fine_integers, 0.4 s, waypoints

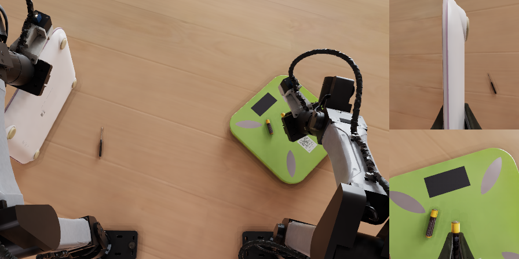R 316 -255 74, 45 21 -87, 44 -90 1, 9. L 335 324 264, 43 10 -89, -30 -92 -25, 21. Camera -13 -12 849, 36 0 -93, 1 -100 0
31558,-25494,7355,-28584,-6681,-7595,898,33491,32360,26353,-28411,5276,-6228,2052

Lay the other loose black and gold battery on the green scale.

31940,-26201,7987,-28554,-6172,-8494,0,33518,32330,26330,-28412,5276,-6228,0
